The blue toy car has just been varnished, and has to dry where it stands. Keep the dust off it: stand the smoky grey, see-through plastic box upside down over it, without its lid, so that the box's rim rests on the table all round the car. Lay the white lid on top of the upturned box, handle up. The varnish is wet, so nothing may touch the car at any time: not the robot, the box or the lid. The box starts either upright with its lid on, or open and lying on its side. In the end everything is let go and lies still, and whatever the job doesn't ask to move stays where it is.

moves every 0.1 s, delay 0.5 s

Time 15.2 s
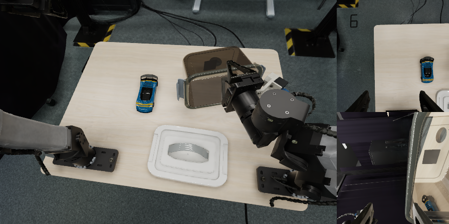C563 R532590325477507597498600492056 L427565352512588545598496483065

R513510499485481478478 L530513496505527487493
R511510497485480480485 L531513495505527487500
R510509495486480484478 L532514496504527487500
R510506494487479487486 L532516496503527486500
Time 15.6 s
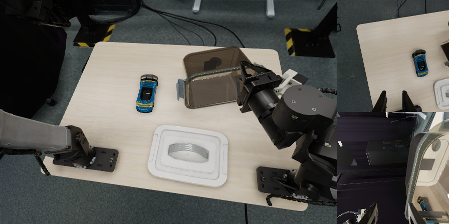C563 R540588324477512596506599489040 L433571350527588539592487464016

R510502494489479491500 L533517496502527486500
R509498494491480494500 L535518494502528485500
R507498494492479497500 L537517493502527484500
R506498495493478499500 L537517492502527484500
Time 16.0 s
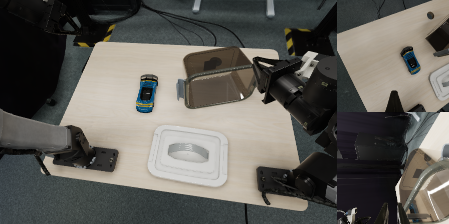C563 R550586328471526592525595481003 L441577348546583530578479441000

R507498497494478501500 L537518492501526483500
R507497499496476502500 L537518492501525483500
R507500502497474505500 L537519491500525482500
R509502504497473507500 L538518490500524482500
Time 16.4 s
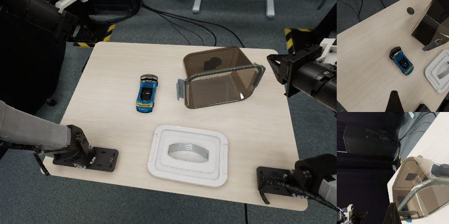C563 R557585329466534588533592477000 L448583348559579518561472426000

R507508507497472509500 L539518490499524482500
R504510508497473510500 L539519489499523481500
R501515509496474510500 L540520489499523481500
R500517509494477510500 L540520489499522481500
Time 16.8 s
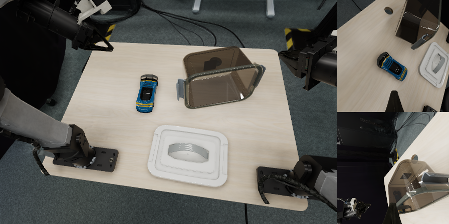C563 R565585332456540580536590475000 L457590347570571502537465414000

R498508503497483508500 L529511491499515485500
R497512502494485508500 L529509493500514485500
R498515503491486507500 L531509494501515484500
R499512504491489507500 L527507496500512486500
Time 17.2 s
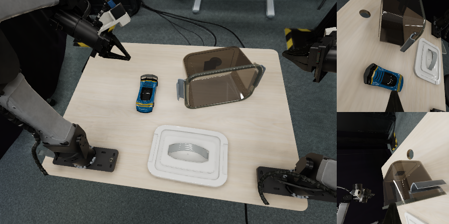C563 R572593338436544563535590473000 L469600344577560479506460408000

R498519503487488507500 L529511493499513486500
R497522502483486507500 L530510494500513486500
R498515502486489506500 L524504496500509488500
R495519498484487505500 L522504494499508489500
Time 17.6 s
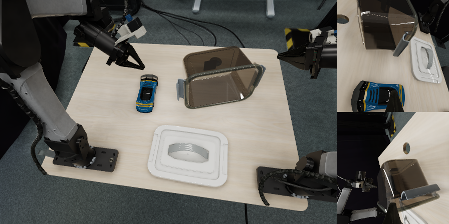C563 R573599342427545551537589474000 L477606342578553466488460409000

R491516493483487505500 L518501494499506490500
R493513497484488504500 L516500497498505490500
R493514493483489505500 L512499496497503492500
R493510489483490505500 L507495495496501494500
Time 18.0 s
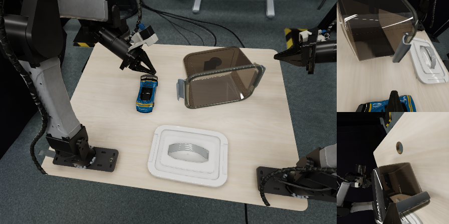C563 R577608350420549536539587469000 L486614341576546453468464412000

R493507491484491505500 L504492495495499496500
R493505489485492505500 L504492496495499496500
R493503488486493506500 L503492496494499497500
R493502488486494506500 L503492496494499497500
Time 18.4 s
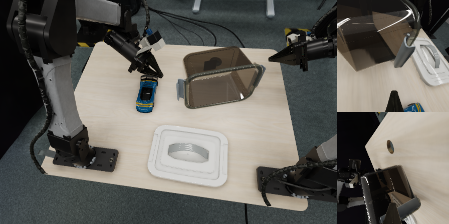C563 R576614352418552523543583466000 L490616341575543450460469414000

R494502489486495506500 L503493496494499498500
R493501490486495506500 L502496496495499499500
R493499489487496506500 L501498497497500500500
R493497488488497506500
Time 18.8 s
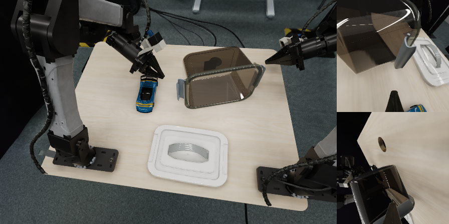C563 R576618354417554511548580464000 L490616341575542450459470414000

R493494487489499506500
R494493488490500506500
R494493488490500506500
R494493489490500506500
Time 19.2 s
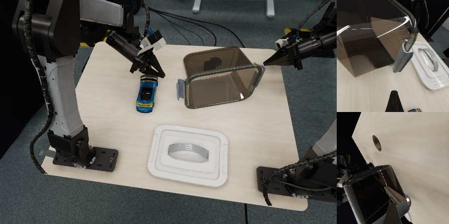C563 R576621355417555504550578463000 L491614340577538449459468415000

R495494489491500506500
R495494491492501505500
R496493492494501504500
R497494496496501503500
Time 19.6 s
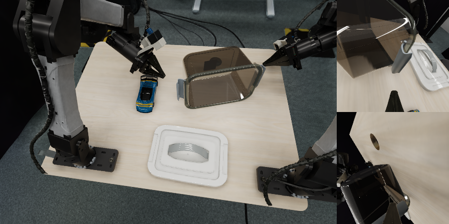C563 R576621355417555502551578463000 L491614340577538448459467415000

R498495498497501502500
R499497499
hold
hold
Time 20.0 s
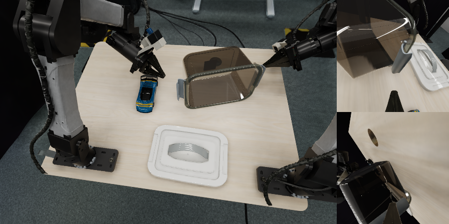C563 R575621353415553498549577459000 L491614340577538448459467415000

hold
hold
L507507500
L513512499
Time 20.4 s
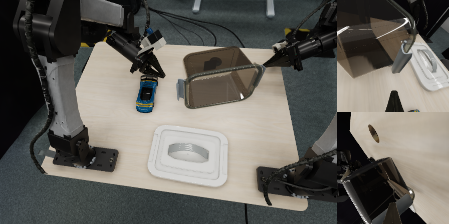C563 R575619352414551497547577456000 L491614340577538448459467415000

R489501497 L521517499
R477501494 L525519500499498500500
R467501493 L525515501498497500500
R464496497504500499500 L525509502497496499500
R472493503507501498500 L521504503497496499500
R478494505506502499500 L518502503497496498500
